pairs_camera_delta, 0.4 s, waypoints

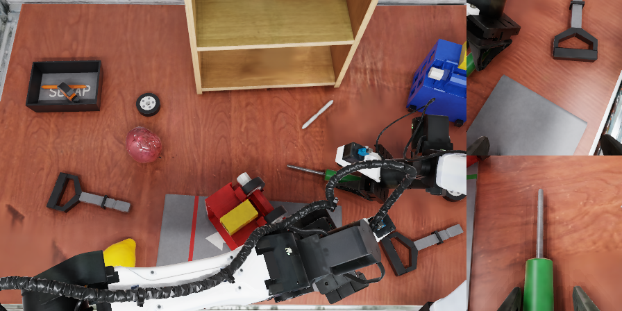R 224 40 891, -73 5 68, 25 -91 33, 45. L 179 158 736, 50 6 87, 44 84 -31, 94. Camera 855, 0 -37 -93

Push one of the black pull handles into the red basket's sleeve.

R: position x=-1 y=+5 z=+0 rotation rx=-1.1 ry=-0.8 rz=+0.1 grip=+1 | L: position x=+70 y=+3 z=+6 rotation rx=+1.9 ry=+8.6 rz=+0.7 grip=+1
